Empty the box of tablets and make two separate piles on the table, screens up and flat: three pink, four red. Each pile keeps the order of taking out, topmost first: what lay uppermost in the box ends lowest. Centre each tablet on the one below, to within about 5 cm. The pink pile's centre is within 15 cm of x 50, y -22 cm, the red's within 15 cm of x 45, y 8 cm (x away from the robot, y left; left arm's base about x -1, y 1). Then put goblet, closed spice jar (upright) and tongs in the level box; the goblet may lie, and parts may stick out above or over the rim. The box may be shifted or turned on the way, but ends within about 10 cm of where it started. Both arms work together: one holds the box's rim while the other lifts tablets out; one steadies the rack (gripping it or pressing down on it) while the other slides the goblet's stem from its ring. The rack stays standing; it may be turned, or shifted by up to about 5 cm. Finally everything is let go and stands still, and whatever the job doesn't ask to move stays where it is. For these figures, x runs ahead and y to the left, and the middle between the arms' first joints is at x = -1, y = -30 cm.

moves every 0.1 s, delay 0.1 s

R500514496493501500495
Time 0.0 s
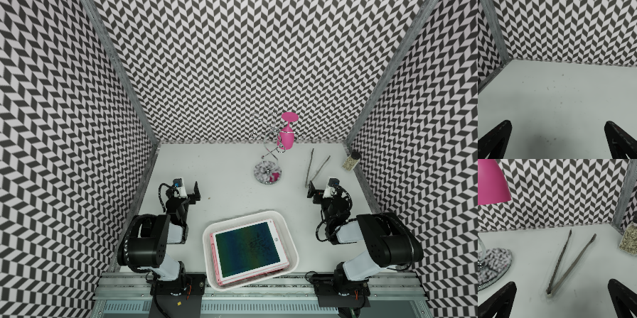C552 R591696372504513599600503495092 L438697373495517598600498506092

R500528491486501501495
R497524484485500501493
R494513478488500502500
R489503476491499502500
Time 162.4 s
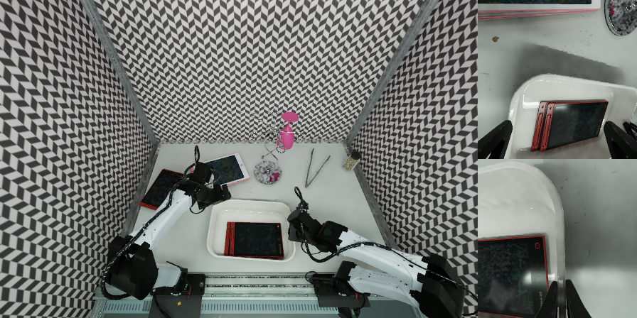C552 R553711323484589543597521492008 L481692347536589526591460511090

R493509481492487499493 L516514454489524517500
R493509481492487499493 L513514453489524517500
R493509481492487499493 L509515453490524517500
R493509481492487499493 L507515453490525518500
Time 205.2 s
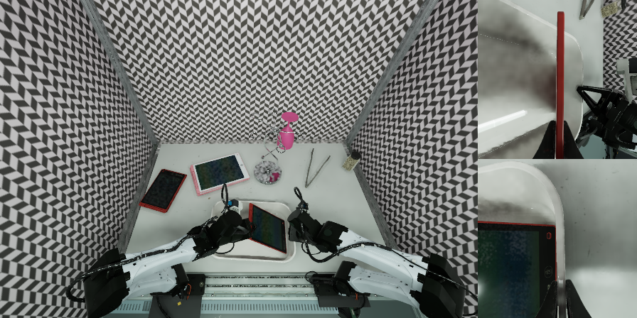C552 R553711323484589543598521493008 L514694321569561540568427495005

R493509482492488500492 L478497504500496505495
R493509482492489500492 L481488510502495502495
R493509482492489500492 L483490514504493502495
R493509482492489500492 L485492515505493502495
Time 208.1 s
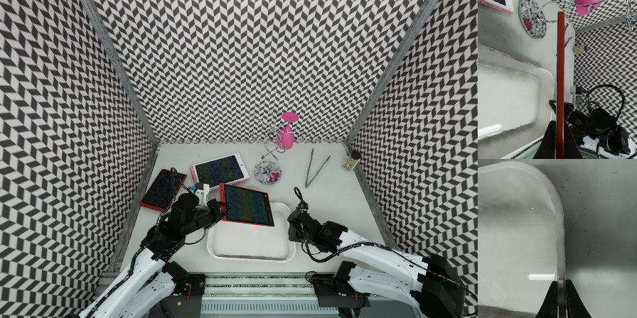C552 R553711323484589543598521494008 L489664329570545556552414504005

R493509482492489500493 L471517508498492498495
R493509482492489500493 L471518509498491498495
R493509482492489500493 L471517510499491498495
R493509482492489500493 L471514510500491497495
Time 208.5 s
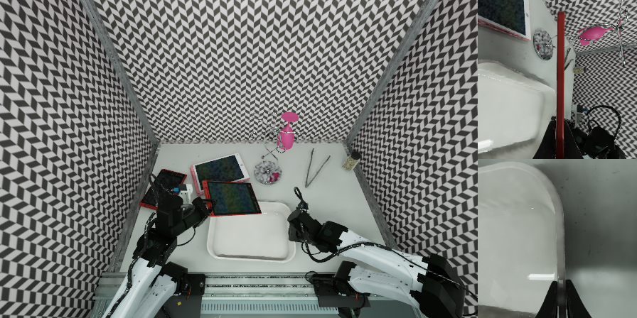C552 R553711323484589543598521494008 L476665333560542568548413511005

R493509482492489500493 L471513511500492497495
R493509482492489500493 L471511512502491497495
R493509482492489500492 L472509513503492497495
R493509482492488500493 L472507514504491497495
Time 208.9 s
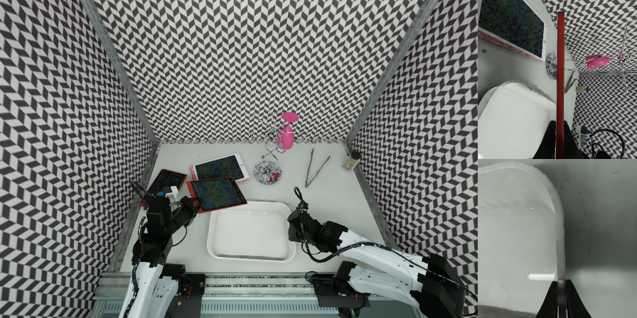C552 R553711323484589543598521494008 L463669338547542578544412520005

R493509482492488500493 L471505516505491497495
R493509482492489500493 L470505518505490497495
R493509482492489500493 L469506519504490497495
R493509482492489500492 L468507519504489497495
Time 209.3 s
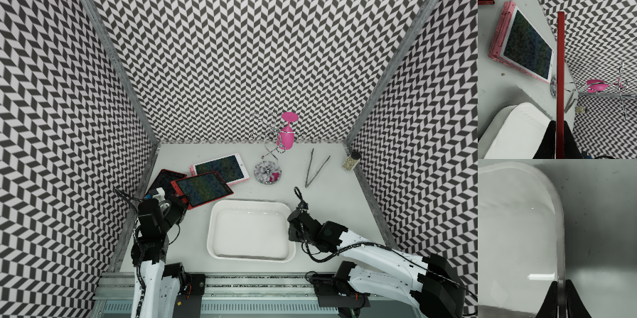C552 R553711323484589543598521494008 L450671343533539586538411526005

R493509482492489500493 L467506519505489497495
R493509482492489500492 L467505519505489497495
R493509482492489500492 L466504520505488497495
R493509482492489500492 L465504520506487497495
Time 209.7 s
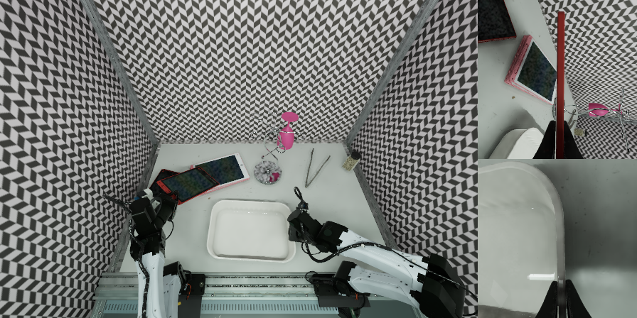C552 R553711323484589543598521494008 L437674348518538591532410531005

R493509482492489500492 L463505520506486497495
R493509482492489500493 L460505519506484497495
R493509482492489500492 L458503519506484497495
R493509482492489500492 L459503519506484498495
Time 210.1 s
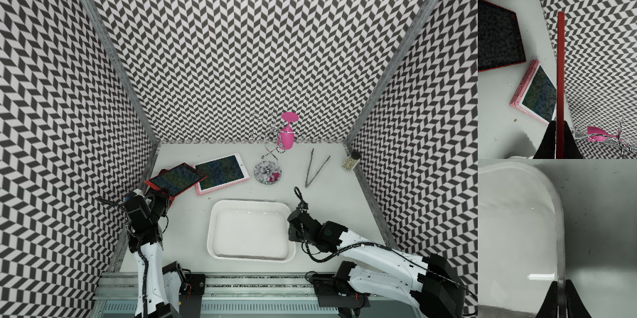C552 R553711323484589543598521494008 L426677353506536593525409534005

R493509482492489500492 L459504518506484498495
R493509482492489500492 L460506518507484499495
R493509482492489500492 L466506515507486499495
R493509482492489500493 L469511514507487499495
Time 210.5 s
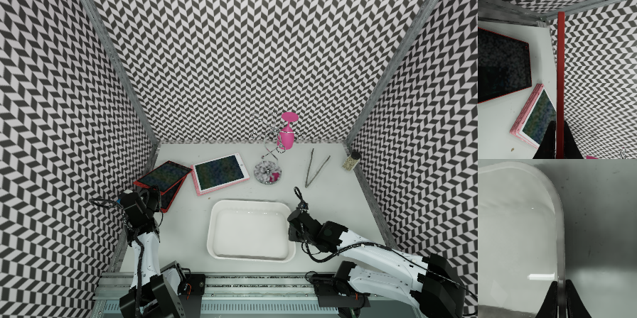C552 R553711323484589543598521494008 L413680359490536593517409537005

R493509482492489500492 L471515513508488499495
R493509482492489500492 L476524511508491500495
R493509482492489500492 L483530508508494501495
R493509482492489500493 L492516505508497502495
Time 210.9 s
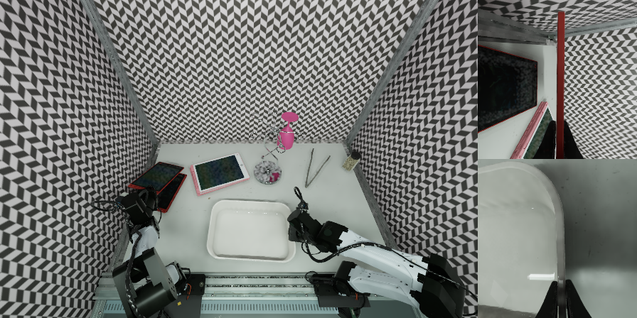C552 R553711323484589543598521494008 L403690363479535591510408537005

R493509482492489500493 L496510504510499503495
R493509482492489500492 L498504504511500504495
R493509482492489500492 L499511503509500503495
R493509482492489500492 L501512501507501501495
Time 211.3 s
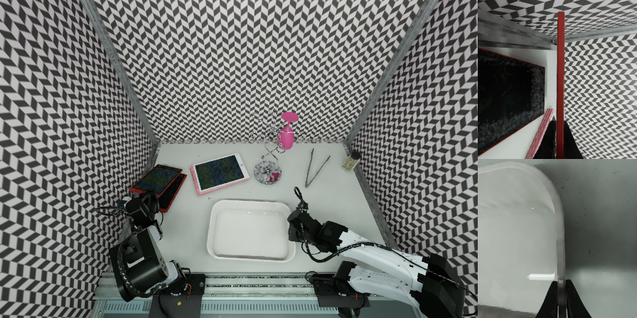C552 R553711323484589543598521494008 L401698364476531592510407535005

R493509482492489500492 L502506500506501501495
R493509482492489500492 L503502499505501501495
R493509482492489500492 L504503498503501500495
R493509482492489500492 L505507497501501498495
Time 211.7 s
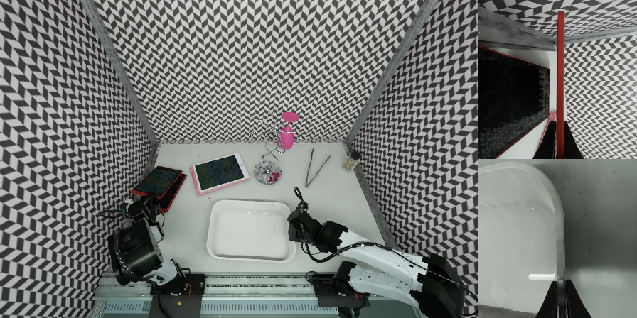C552 R553711323484589543598521494008 L400701364475529592510406533005

R493509482492489500492 L506511496499501497495
R493509482492489500493 L506514496498501497495
R493509482492489500492 L506515495498501497495
R493509482492489500492 L506514496498501497495
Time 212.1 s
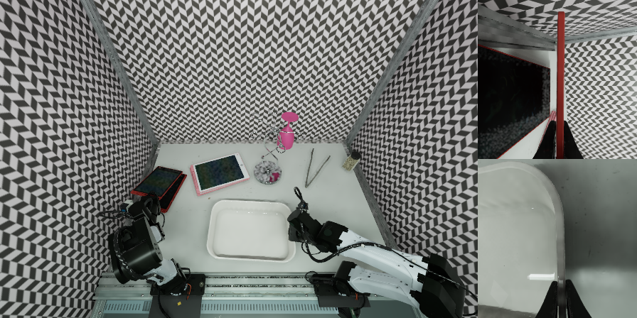C552 R553711323484589543598521494008 L400702364475530592510406533005

R493509482492489500492 L506510496
R493509482492489500492 L505506497
R493509482492489500492 L505505497
R493509482492489500492 L505506497
R493509482492489500493 L505505497
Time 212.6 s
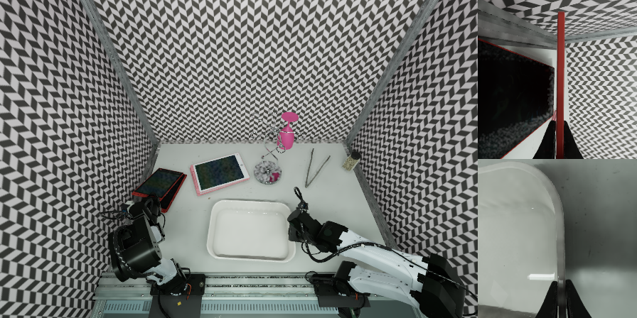C552 R553711323484589543598521494008 L401704364476532592509407535005

R493509482492489500492 L504505498
R493509482492489500492 L503502499
R493509482492489500492 L502500500
R493509482492489500493 L502499501
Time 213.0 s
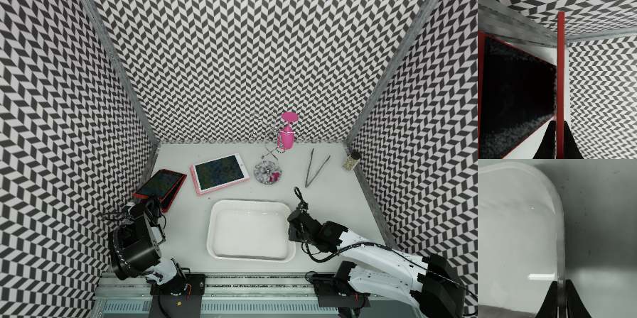C552 R553711323484589543598521494008 L401706363476533591508407535005

R493509482492489500493 L502500501
R493509482492489500492
R493509482492489500493
R493509482492489500493
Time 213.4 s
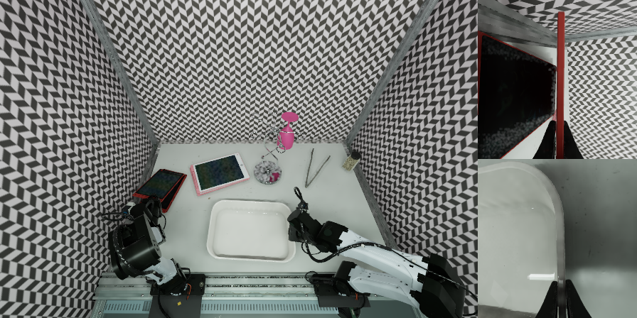C552 R553711323484589543598521494008 L402705363476532592508406534005

R493509482492489500492
R493509482492489500493
R493509482492489500492
R497506490495494499493 L500510497495500500514
R500503498499499499492 L500519495489499500510
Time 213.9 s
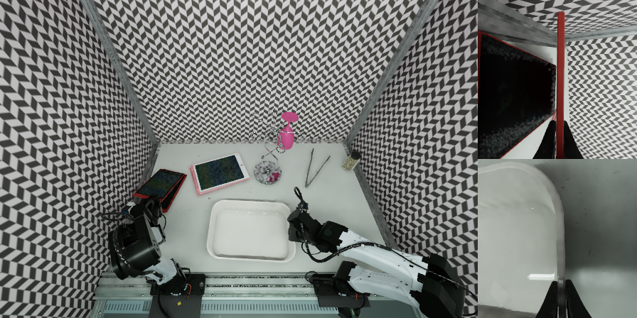C552 R553711323484589543598521494008 L402705363477532592508406534005

R500501499500499500538 L500521496486499501522
R499500499499499500538 L500522497483499503513
R498498499500498500527 L498517500483499505522
R493490503502497503500 L499514501483499506515
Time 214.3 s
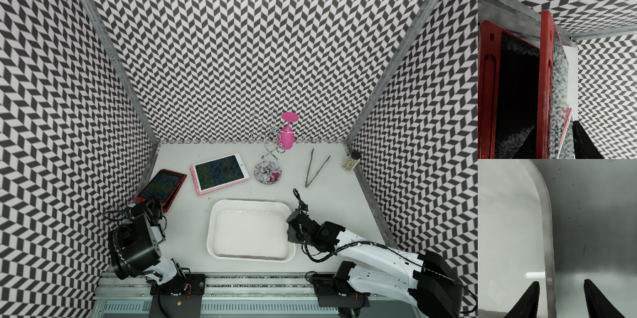C552 R554715321487591539598518491045 L402710362477540589508410543032

R492489504503497503500 L498513500484499505521
R492489504503497503500 L498513499484499505514
R492489504503496503500 L501511494486502504510
R492489505503496503500 L504507489488505503500
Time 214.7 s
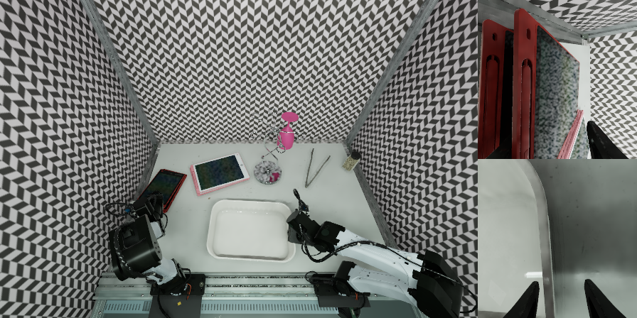C552 R555715321488591539598517490045 L402713364476549584511416553057

R498488499501497501500 L502504478488503501500
R504487493499498499500 L499501469488500499500
R507479488498499498500 L498491471490500498494
R510474484498499497500 L502484475491502498494
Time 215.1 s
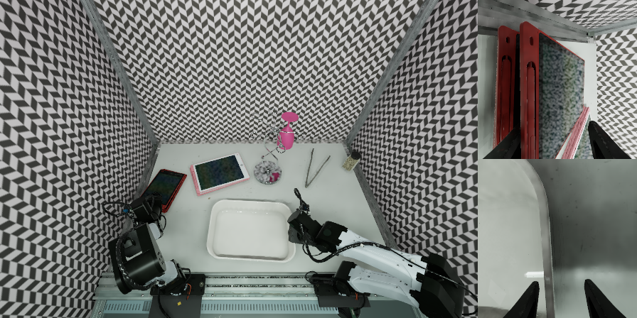C552 R555712320488591539598517491045 L402710359476554581513419557058

R511464484499499496505 L507474486494506501493
R513458486500499495505 L509463496498509504500
R508448500505497496508 L510456506504512508500
R502441514510494498506 L511456511507514511500
